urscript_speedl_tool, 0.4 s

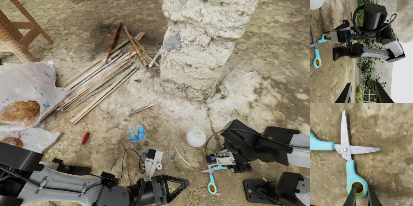R 256 606 97, -17 98 -6, -12 4 99, 19. L 65 465 18, 98 2 21, 2 -100 -1, 36. Camera 622, -3 84 54, 100 4 0

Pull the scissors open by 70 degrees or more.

speedl(in_tool([0.032, 0.001, -0.141, 0.00, 0.01, 0.00]), a=5) # right
rq_move(201) # right
speedl(in_tool([0.000, 0.000, 0.000, 0.00, 0.00, 0.00]), a=5) # left
rq_move(153) # left
